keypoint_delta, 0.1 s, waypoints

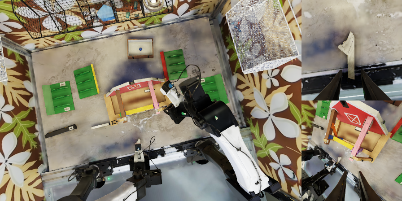R 73 614 15, -50 87 2, 70 39 60, 26. L -61 851 -234, -6 93 36, 100 4 5, 43. Camera 867, 0 100 8, 100 0 0

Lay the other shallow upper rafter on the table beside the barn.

R499499500505503502499499497 L500500501457499497543502501
